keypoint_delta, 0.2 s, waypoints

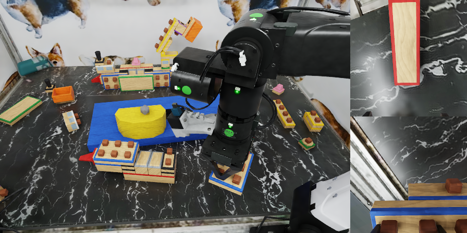R 96 353 256, 1 100 -3, 46 2 89, 45. L -473 434 294, -34 94 8, 29 2 96, 57. Camera 505, 0 67 74, 100 0 0

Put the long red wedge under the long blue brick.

R500500500521501540479499460 L498501500495498505496498496
